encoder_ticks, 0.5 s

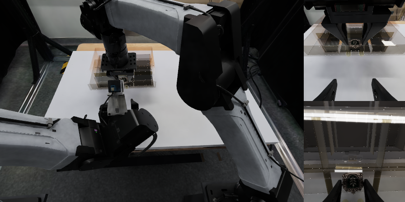R joints 43 140 134 -80 5 42, 368 15 87, 11 -1 -99, 1 -100 1, 37. L joints -69 107 48 7 -61 -47, 271 14 78, 92 3 -38, 2 -100 -2, 57. Camera 8 -51 460, 57 -6 -82, -6 -100 3
2538,3643,3571,1143,2100,2525,37,1262,3262,2596,2128,1356,1513,57

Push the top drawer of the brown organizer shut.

2540,3636,3558,1152,2104,2527,44,1262,3262,2596,2128,1356,1513,58
